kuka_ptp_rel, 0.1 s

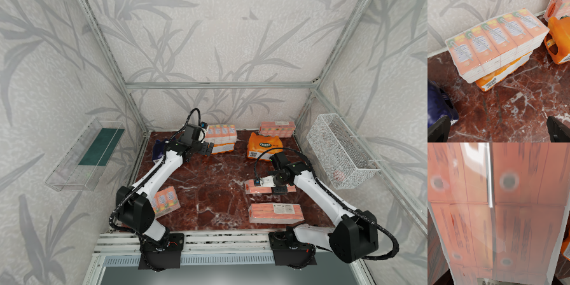R joints 17 72 55 -61 3 -75, 231 -244 127, 21 1 -98, 98 3 21, 71. L joints -26 90 82 -33 0 0, 409 107 256, 68 -32 -66, -43 -90 -1, 93. Camera -116 57 901, 64 0 -77, -1 -100 -1

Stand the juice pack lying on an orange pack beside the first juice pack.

R: PTP_REL {A1 0.08, A2 -0.22, A3 -0.13, A4 0.15, A5 0.28, A6 0.22}
R: GRIP(31.0)
